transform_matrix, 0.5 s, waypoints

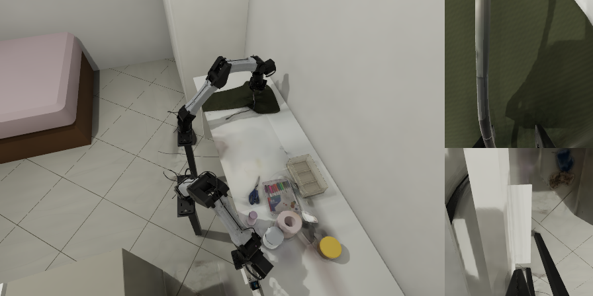R 237 -518 -8, -2 -7 -100, -99 -17 3, 0. L 465 439 51, 11 24 -97, 90 -44 -1, 38. Camera 133 -652 1061, 6 56 -83, 99 -10 0
right matrix: 0.170 -0.985 -0.015 0.237 -0.983 -0.169 -0.066 -0.518 0.062 0.026 -0.998 -0.008; gripper: 0.000
left matrix: 0.424 0.899 0.108 0.465 0.867 -0.438 0.238 0.439 0.261 -0.007 -0.965 0.051; gripper: 0.038

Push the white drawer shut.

right matrix: 0.207 -0.978 0.018 0.208 -0.970 -0.207 -0.128 -0.516 0.129 0.009 -0.992 0.063; gripper: 0.032
left gripper: 0.040
